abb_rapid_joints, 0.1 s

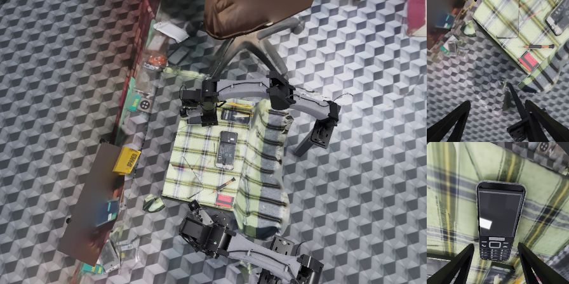R joints 21 147 134 -75 0 -10, 470 -130 20, 2 2 -100, 50 -87 0, 75. L joints 2 82 73 -68 9 36, 286 295 162, 20 -14 -97, -58 -82 0, 92. Camera 249 327 1296, 12 -27 -95, -92 -40 0
T_ROB_R: MoveAbsJ [20.9,147.1,134.4,-74.8,0.2,-9.7], vmax, fine, tool0;
T_ROB_R: g_MoveTo 75.0;
T_ROB_L: MoveAbsJ [1.5,82.2,72.6,-68.3,9.3,35.8], vmax, fine, tool0;
T_ROB_L: g_MoveTo 91.9;

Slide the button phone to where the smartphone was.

T_ROB_R: MoveAbsJ [20.9,147.4,134.2,-74.8,0.3,-9.7], vmax, fine, tool0;
T_ROB_R: g_MoveTo 73.7;
T_ROB_L: g_MoveTo 92.0;
